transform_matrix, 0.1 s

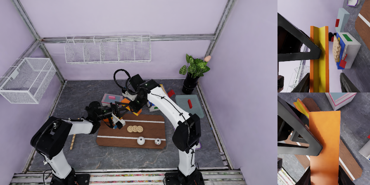R 338 -40 185, 15 32 -93, 77 -63 -9, 42. L 354 6 171, 35 -94 -4, -2 4 -100, 49. Camera -118 -63 881, 64 -1 -77, -2 -100 -1
right matrix: 0.622 0.769 0.151 0.338 0.704 -0.633 0.322 -0.040 0.343 -0.094 -0.934 0.185; gripper: 0.042
left matrix: -0.938 -0.025 0.347 0.354 -0.348 0.036 -0.937 0.006 0.011 -0.999 -0.042 0.171; gripper: 0.049

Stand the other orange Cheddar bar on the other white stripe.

right matrix: 0.622 0.768 0.153 0.339 0.703 -0.634 0.322 -0.040 0.344 -0.093 -0.934 0.185; gripper: 0.000
left matrix: -0.938 -0.009 0.348 0.358 -0.348 0.028 -0.937 0.003 -0.001 -1.000 -0.030 0.176; gripper: 0.051
